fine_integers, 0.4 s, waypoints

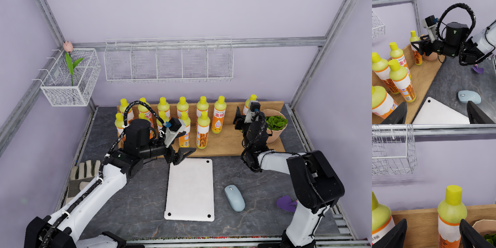R 512 -210 226, 100 -6 3, -6 -100 -3, 69. L 301 46 293, 40 -87 -29, -91 -42 0, 76. Camera -118 55 898, 64 -1 -77, -1 -100 0
51196,-21012,22585,21697,-965,22458,6893,30054,4607,29335,17753,-11366,13145,7566

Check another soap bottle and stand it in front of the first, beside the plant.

48666,-13275,18844,25148,4874,22192,7304,30056,4609,29338,17749,-11366,13155,7608
